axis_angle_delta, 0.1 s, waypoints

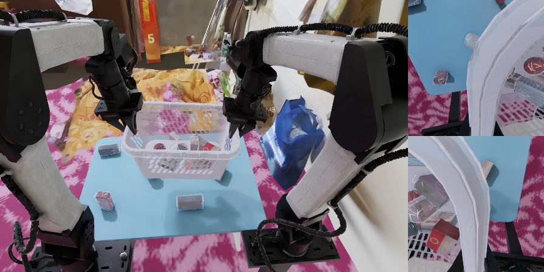R 240 -130 241, 0 17 -98, -9 -98 -17, 15. L 266 138 245, -3 -17 -99, -8 -98 17, 15. Camera -219 15 670, 72 -10 -68, -10 -99 4

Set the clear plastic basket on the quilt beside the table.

right position: 0.0 0.2 0.0; rotation: 0.63 0.70 -0.33 0.7; gripper: 0.0
left position: 0.1 -0.1 0.0; rotation: -0.03 -0.60 0.80 0.9; gripper: 0.0
